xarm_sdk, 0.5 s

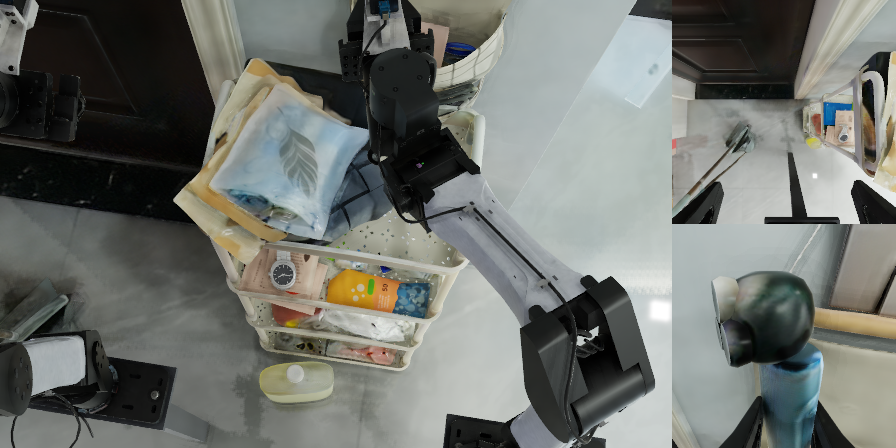R 456 -15 537, 97 24 -6, 25 -97 7, 34. L 268 336 530, 46 1 -89, 1 -100 -1, 94. Camera -78 -53 1299, 32 5 -95, 16 -99 0
right.set_servo_cartesian([456.4, -15.2, 536.9, 130.6, -84.4, 63.7])
right.set_gripper_position(304)
left.set_servo_cartesian([267.5, 336.4, 530.2, -179.6, -27.3, 0.2])
left.set_gripper_position(849)

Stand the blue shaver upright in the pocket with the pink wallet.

right.set_servo_cartesian([458.7, -12.5, 511.5, 132.5, -85.2, 62.7])
right.set_gripper_position(207)
left.set_servo_cartesian([267.6, 336.4, 530.4, -179.5, -27.3, 0.2])
left.set_gripper_position(850)
